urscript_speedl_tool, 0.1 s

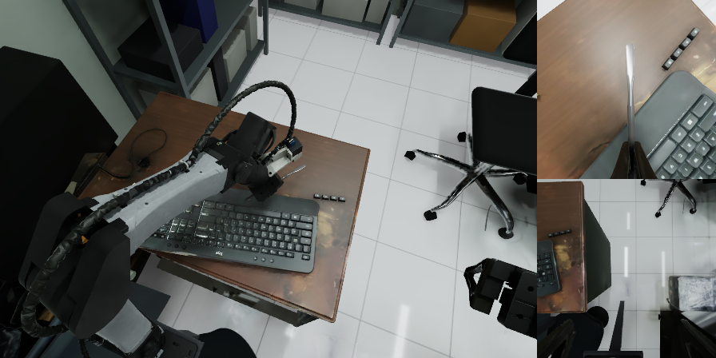R 320 403 53, 17 88 44, 93 0 -36, 93. L 11 612 322, 40 87 27, 54 1 -84, 6. Camera 705, 0 88 48, 100 0 0

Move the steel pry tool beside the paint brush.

speedl(in_tool([0.000, 0.000, 0.000, 0.00, 0.00, 0.00]), a=5) # right
rq_move(0) # right
speedl(in_tool([0.056, -0.103, 0.053, -0.18, 0.00, 0.35]), a=5) # left
rq_move(255) # left
